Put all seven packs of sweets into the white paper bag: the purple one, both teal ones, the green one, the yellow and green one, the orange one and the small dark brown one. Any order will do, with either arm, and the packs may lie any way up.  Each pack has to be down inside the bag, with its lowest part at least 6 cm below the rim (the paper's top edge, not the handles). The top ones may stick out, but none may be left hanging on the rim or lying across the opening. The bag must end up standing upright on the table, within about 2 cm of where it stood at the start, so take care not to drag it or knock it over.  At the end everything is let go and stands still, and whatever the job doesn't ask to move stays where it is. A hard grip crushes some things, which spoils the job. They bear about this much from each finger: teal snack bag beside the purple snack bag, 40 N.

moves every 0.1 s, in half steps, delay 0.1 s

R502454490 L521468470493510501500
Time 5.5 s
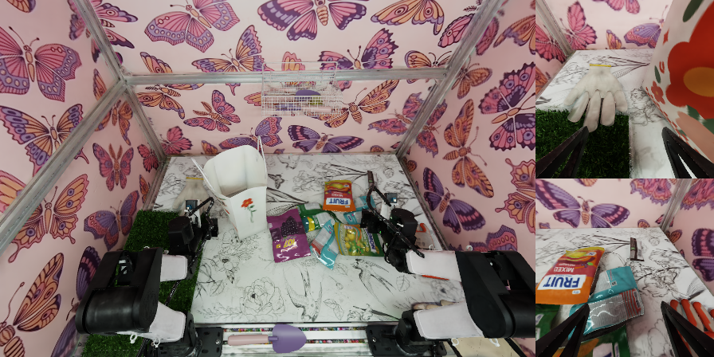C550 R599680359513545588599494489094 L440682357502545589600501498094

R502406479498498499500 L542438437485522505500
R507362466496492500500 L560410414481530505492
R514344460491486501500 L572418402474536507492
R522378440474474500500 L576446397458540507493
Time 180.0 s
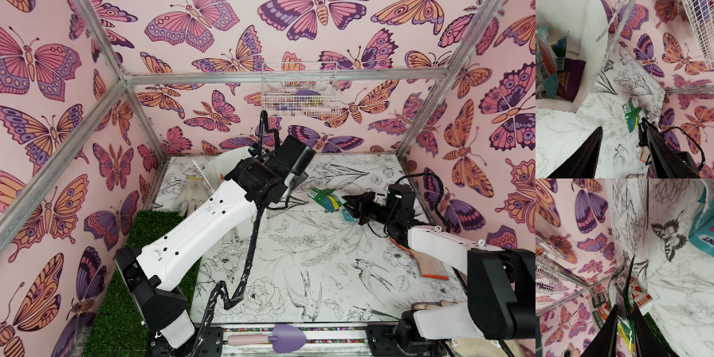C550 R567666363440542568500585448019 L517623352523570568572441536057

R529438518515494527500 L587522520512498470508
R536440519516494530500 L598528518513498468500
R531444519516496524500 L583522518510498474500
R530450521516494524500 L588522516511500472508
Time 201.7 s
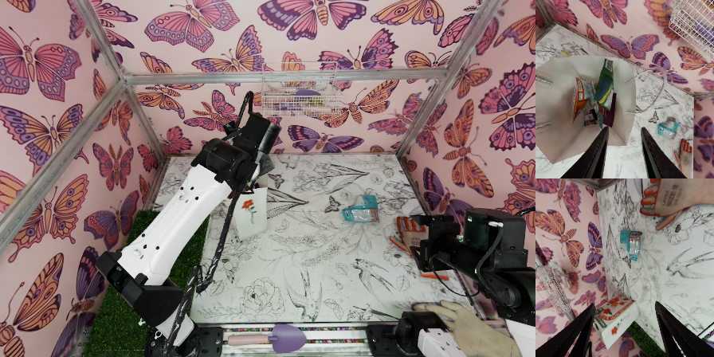C550 R591632315495570571506572430078 L491617360503573569589467531042

L510500491496502494500
L510500491496502494500
L507500492496502494500
L507500492496502494500
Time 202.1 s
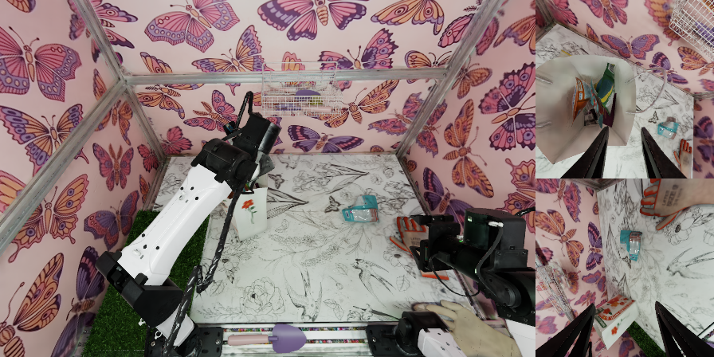C550 R591632315495570571506572430078 L491617360503573569589467531042

L507500492496502494500
L510500491496502494500
L510500491496502494500
L507498492496502494500
L506498496498502495500
L506496496498502495500
L509496495498502495500
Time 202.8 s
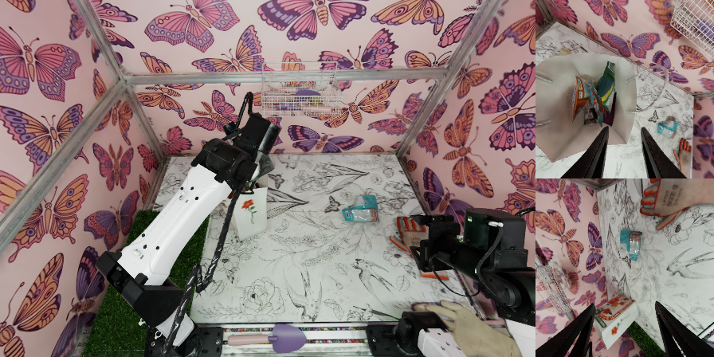C550 R591632315495570571506572430078 L491617359503573568589467531042

L509496495498502495500
L509496495498502495500
L506496496
L506496496
L505494498
L505494498
L505494498
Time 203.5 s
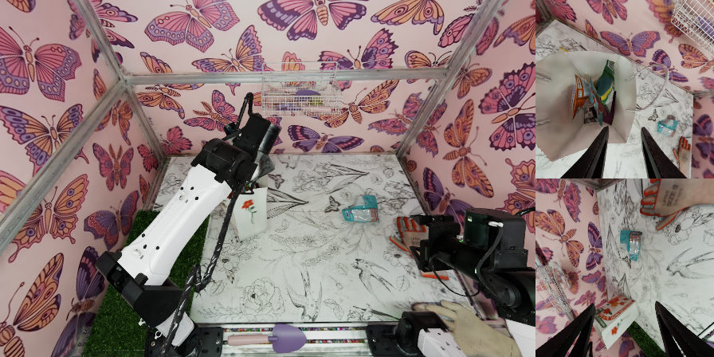C550 R591632315495570571506572430078 L491617359504574567589467531042

L505494498
L505494498
L533498487499506487500
L564500476496510477500
L581502470497512471500
L594510471496514468507
L595520478496514466507
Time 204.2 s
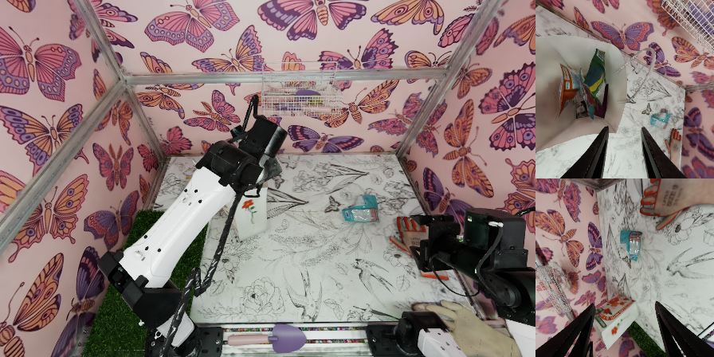C550 R591633315495570571506572430078 L499618356513575565588461528043

L595522482496512466500
L571512490499508471500
L571510494499508471500
L578518499499508470500
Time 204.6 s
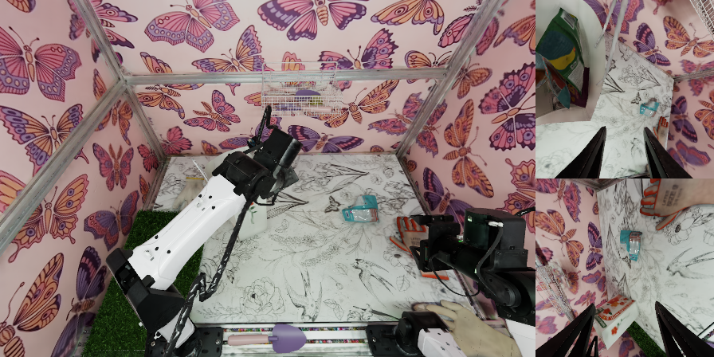C550 R591633315495570571506571430078 L511622352526574562583450524048

L590530495497512469500
L575524496497510475500
L577526503498510473500
L581534509499510471500
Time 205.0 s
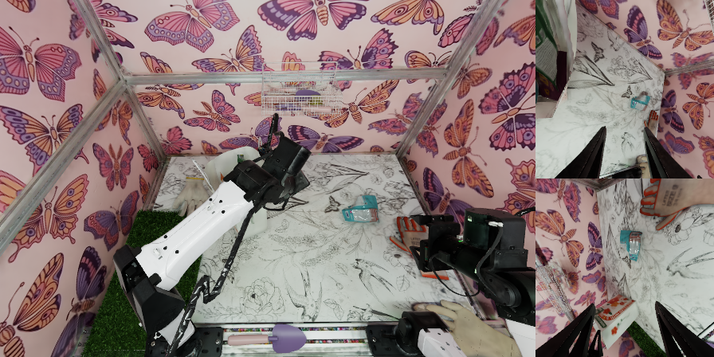C550 R591633315495570571506571430078 L520626351537571560578442522048

L593554509494512472500
L577544507494512476500
L580542510495512474505
L579542512496512473506
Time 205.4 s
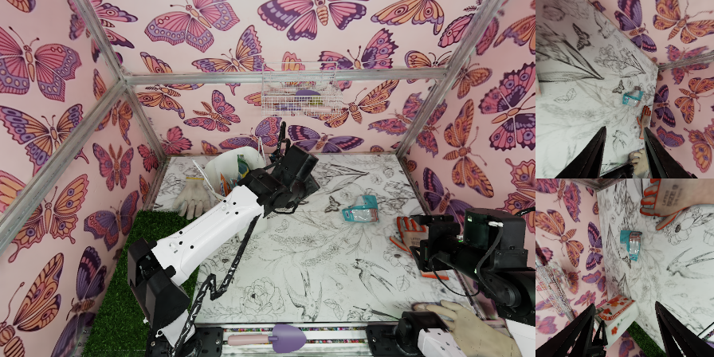C550 R591633315495570571506571430078 L529632352545570556574436521049

L589552514495514470500
L575546511496512477500
L575548511497512475500
L579544512497512471500
